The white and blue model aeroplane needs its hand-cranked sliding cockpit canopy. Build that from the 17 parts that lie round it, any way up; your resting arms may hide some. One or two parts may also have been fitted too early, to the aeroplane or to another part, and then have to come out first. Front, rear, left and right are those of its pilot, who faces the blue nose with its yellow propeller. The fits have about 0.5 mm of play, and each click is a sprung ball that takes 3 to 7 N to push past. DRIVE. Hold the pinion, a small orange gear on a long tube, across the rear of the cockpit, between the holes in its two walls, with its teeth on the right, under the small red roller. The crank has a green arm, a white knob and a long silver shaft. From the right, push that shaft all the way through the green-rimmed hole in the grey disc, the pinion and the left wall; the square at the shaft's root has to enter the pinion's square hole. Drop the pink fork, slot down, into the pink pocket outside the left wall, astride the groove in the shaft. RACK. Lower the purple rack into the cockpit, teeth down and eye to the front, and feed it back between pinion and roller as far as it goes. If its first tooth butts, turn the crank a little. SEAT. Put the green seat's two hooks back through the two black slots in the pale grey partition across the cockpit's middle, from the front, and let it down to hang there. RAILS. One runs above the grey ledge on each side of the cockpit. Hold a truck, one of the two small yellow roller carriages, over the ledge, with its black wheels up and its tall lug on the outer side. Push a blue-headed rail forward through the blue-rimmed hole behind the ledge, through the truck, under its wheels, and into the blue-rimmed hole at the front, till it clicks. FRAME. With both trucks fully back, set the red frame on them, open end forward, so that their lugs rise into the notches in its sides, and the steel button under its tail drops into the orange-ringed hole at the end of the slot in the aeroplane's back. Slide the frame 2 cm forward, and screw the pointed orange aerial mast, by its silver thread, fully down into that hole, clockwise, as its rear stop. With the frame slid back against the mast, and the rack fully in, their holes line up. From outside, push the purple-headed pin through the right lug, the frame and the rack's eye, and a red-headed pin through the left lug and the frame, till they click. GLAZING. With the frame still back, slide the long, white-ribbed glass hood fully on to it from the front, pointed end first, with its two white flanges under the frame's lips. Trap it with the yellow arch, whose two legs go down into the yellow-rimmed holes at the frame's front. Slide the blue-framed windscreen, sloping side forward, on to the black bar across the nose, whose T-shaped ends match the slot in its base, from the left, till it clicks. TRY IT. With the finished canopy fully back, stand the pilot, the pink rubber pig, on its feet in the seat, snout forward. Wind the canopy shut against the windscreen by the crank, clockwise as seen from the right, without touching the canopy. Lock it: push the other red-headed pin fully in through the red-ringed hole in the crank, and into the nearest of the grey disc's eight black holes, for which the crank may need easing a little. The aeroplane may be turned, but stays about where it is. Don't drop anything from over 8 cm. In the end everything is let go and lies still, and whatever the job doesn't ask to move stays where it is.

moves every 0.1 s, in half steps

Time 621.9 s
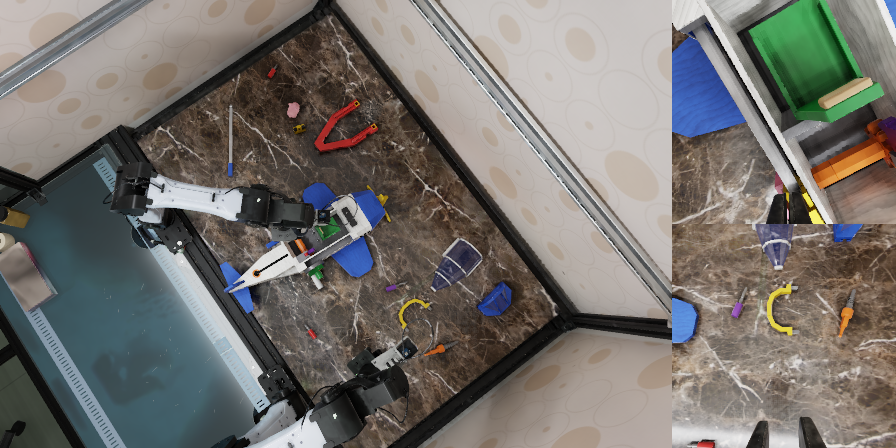C581 R535774219539585534565501424017 L482809297526597500503499400002

L492508494
L493508493
L493508493
L493508493
L493508493
L493508493
L493508493
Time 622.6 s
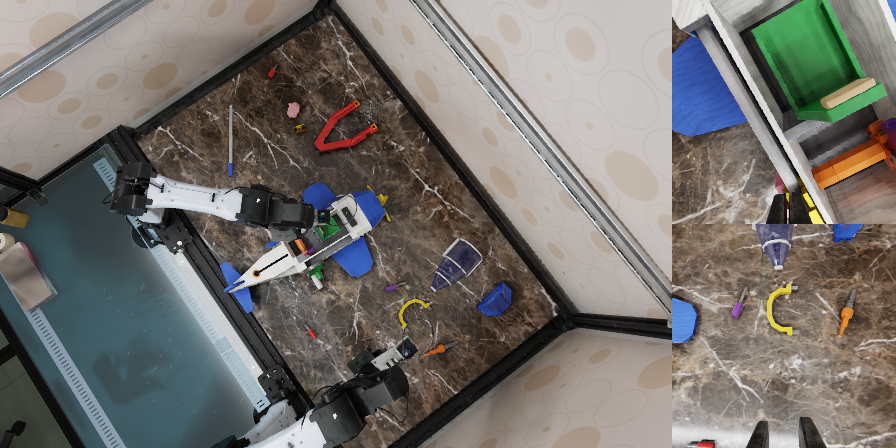C581 R535774219539585534565501424017 L482809297526596500504499400002

L493508493
L493508495
L493506495
L493506495
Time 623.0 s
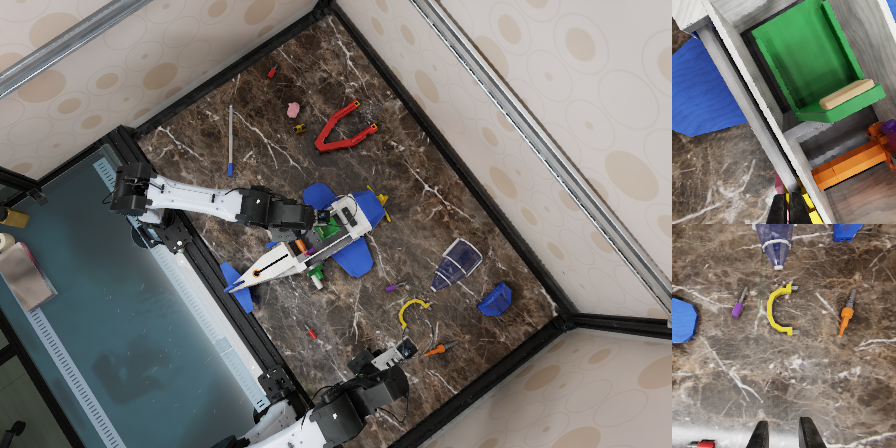C581 R535774219539585534565501424017 L482809297527596501504500400002

L493506495
L493506495
L493506495
L492506497
L494506498
L495506497
L495506497
L495506497
L495506497
L495506497
L495506497
L498494499
L502482501
L507458505
L511436508499500502500
L517434510
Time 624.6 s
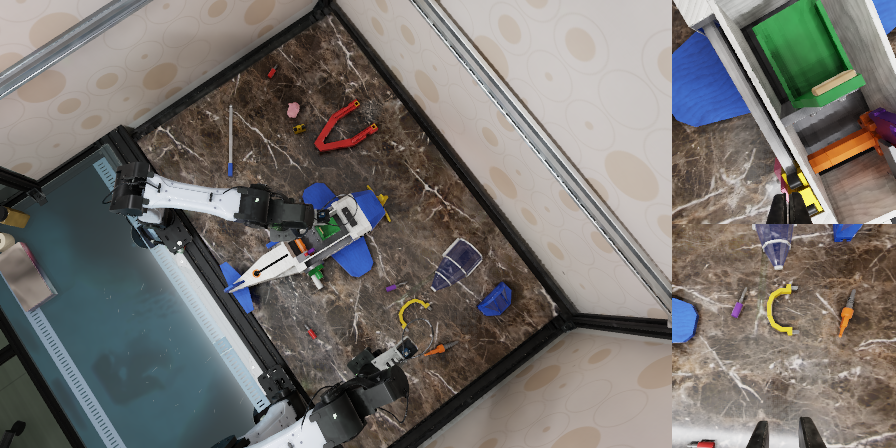C581 R535774219539585534565501424017 L481804296524597500504499400002

L521444512
L513470512
L512486511
L512492511
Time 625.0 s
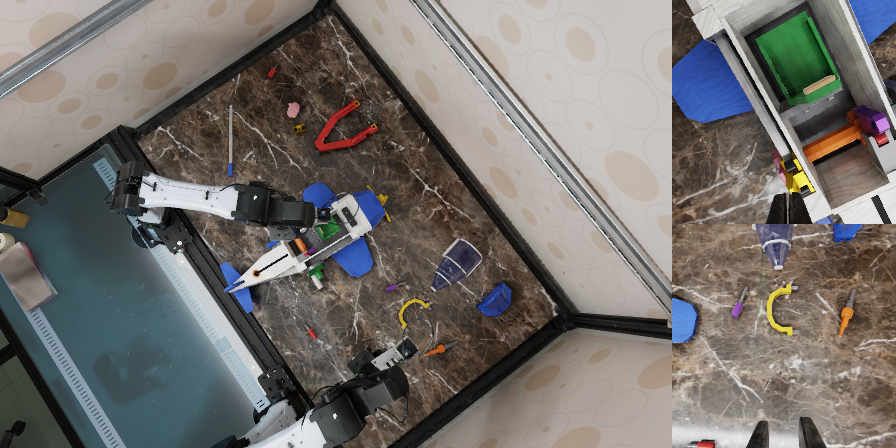C581 R535774219539585534565501424017 L481800296523597500504499400002

L517492510
L520488510502500494500
L522488511503500492500
L522488511501500491500
L522488511501498491500
L522488511501498491500
L523488509501500491500
L523488512501498491500
L523488512501498491500
L522488511501500491500
L523488509501500491500
L523488509501500491500
L522488511503500492500
L522488511501498491500
L523488512501498491500
L523488512501498491500
L522488511501498491500
L522488511503500492500
L522488511503500492500
L523488512501498491500
L523488512501498491500
L522488511501498491500
L528484523500490493500
L535482537498478496500
